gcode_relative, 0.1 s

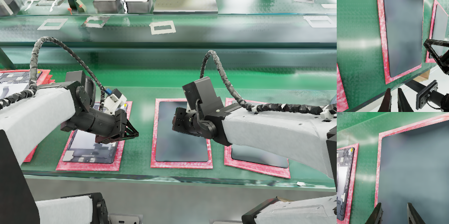R 291 -4 80, 53 40 -75, 8 -90 -42, 35. L 227 128 103, 25 -57 -78, -2 -81 59, 11. Camera -79 -8 573, 64 7 -76, 6 -100 -3

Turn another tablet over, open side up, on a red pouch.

T1 G91 G1 X-7.0 Y-18.2 Z-2.8 A-1.5 B-0.2 C0.5 S34.8
T2 G91 G1 X0.7 Y-8.5 Z-9.6 A-0.5 B0.8 C-0.6 S10.9
